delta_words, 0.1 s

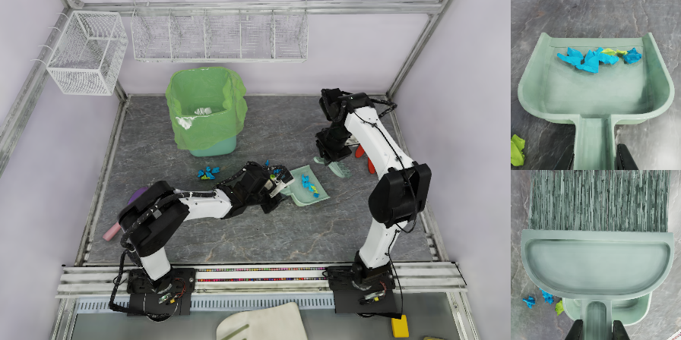R 230 778 464, -5 100 -3, 43 0 -90, 22. L 97 872 384, 71 63 32, 43 -2 -90, 26. Camera 935, 1 88 48, 100 -1 0

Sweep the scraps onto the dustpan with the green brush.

R right 4 down 1 away 1 tipright 1 close 22 L left 18 up 50 near 1 tipaway 5 ccw 2 tipright 9 close 26
